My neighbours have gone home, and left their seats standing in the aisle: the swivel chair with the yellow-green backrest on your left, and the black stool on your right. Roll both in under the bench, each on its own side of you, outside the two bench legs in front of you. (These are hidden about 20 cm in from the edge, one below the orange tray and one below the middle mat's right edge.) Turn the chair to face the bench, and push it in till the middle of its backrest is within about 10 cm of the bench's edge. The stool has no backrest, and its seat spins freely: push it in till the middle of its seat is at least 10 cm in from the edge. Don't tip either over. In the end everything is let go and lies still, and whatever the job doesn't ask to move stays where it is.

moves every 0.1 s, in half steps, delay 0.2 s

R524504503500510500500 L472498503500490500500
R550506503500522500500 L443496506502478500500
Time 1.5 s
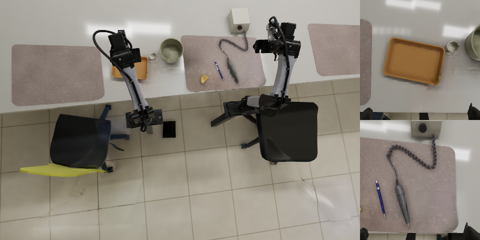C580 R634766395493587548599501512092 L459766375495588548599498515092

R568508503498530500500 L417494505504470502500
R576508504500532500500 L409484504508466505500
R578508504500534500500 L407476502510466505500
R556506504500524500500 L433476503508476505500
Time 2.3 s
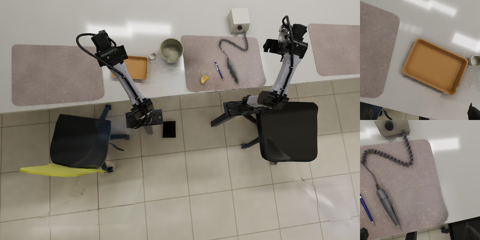C580 R651769395504588547599502488092 L439767374484588545592497538092

R559508492500526500500 L427482488507474507500
R568510489500528500500 L420480481507474507500
R576512486500532500500 L408480476507470507500
R557510490500526500500 L427482482505476507500
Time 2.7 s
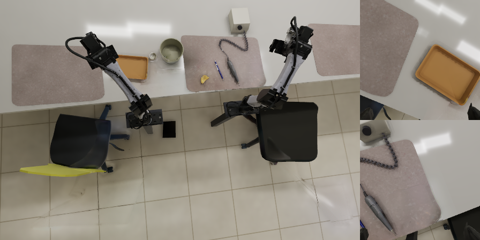C580 R661770393511588545596501473092 L427767372477587543586498551092

R558510488500526500500 L430484478505478507500
R566512483500528500500 L425482472507476507500
R577514478500532500500 L411482464507472507500
R560512482500526500500 L432484475505478507500
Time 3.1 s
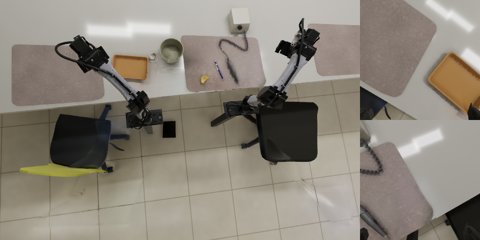C580 R670772391517589543592502460092 L415767368471587540579498562092

R559514478500526500485 L433484473505480507500
R565514473500528500485 L429484464505478507500
R576518468500532500493 L416484455507474509500
R559516476500524500500 L435486467505482507500
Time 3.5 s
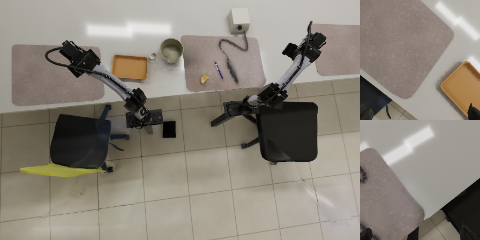C580 R681775387523589539585501447081 L404768362465586537570498571092

R558518470500524500485 L440486463505482507500
R562518464500528500485 L434486457505482507500
R573522458500532500493 L425486446505478509500
R558518468498526500500 L440486461505484507500
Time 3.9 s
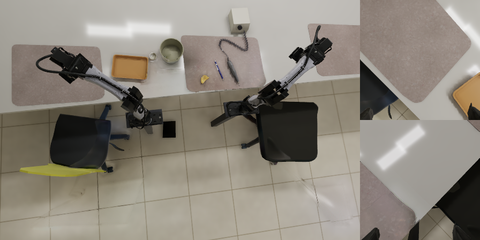C580 R690778382528589535576501435066 L394768355460585533561498579092

R556520464498526500485 L446488460505486507500
R561522458500526500485 L441488453507486509500
R568526447500532500493 L434488443507484509500
R553522457498524502500 L448488456505490507500
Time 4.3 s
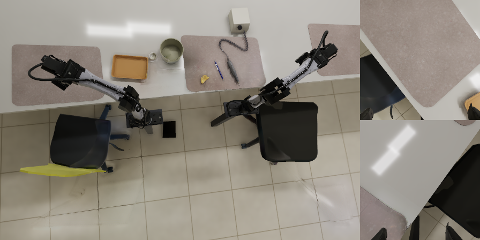C580 R700781376532590530566501425052 L384769347455585529552498585092

R549524457498524502485 L450490456505490507500
R556524452500526500485 L447488450505490509500
R563530442500530500494 L440490437505488509500
R547526455498524500500 L453490451505490509500
